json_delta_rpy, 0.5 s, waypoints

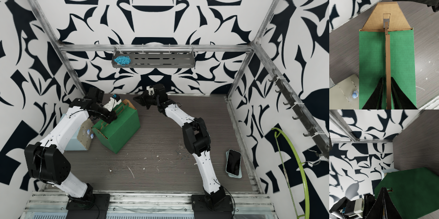R 509 111 225, 30 93 -23, -8 -22 -97, 0. L 386 216 207, 39 -25 -89, -55 -84 0, 18. Camera -114 -63 914, 62 0 -78, 1 -100 1

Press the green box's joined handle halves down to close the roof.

{"right": {"rotation": {"roll": 0.0, "pitch": 0.1, "yaw": 0.0}}, "left": {"position": {"x": -2.0, "y": 0.0, "z": -0.9}, "rotation": {"roll": 0.0, "pitch": 0.6, "yaw": 0.1}, "grip": 0.16}}
